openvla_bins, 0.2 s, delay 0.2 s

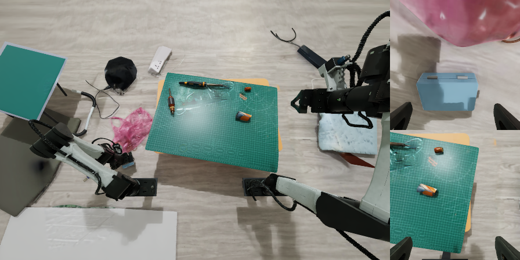R 377 -89 466, 0 -13 99, 100 0 0, 94. L -458 213 936, 2 33 94, 91 -39 12, 94. Camera 998, 0 -32 -95

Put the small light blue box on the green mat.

128 128 128 128 128 128 255 128 130 133 128 128 128 255
